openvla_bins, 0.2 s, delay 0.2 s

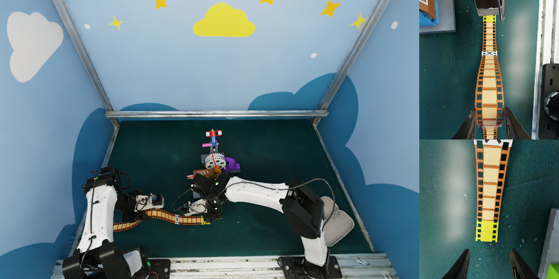R -8 302 854, -21 64 74, -15 -77 63, 50. L -226 267 771, 43 52 74, 9 79 -61, 34. Camera 906, 2 -63 -78

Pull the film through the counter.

128 128 128 128 128 128 142 128 128 128 129 128 128 0
